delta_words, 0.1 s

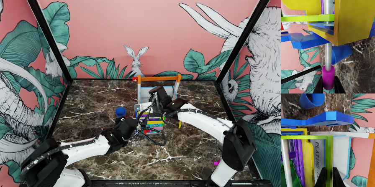R 64 700 504, -30 73 61, -4 -65 76, 10. L -84 745 443, -5 49 87, 2 87 -49, 16. Camera 887, 1 76 64, 100 -1 0

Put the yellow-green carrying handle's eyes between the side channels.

R near 1 tipaway 0 close 10 L right 9 down 1 tipaway 0 close 14
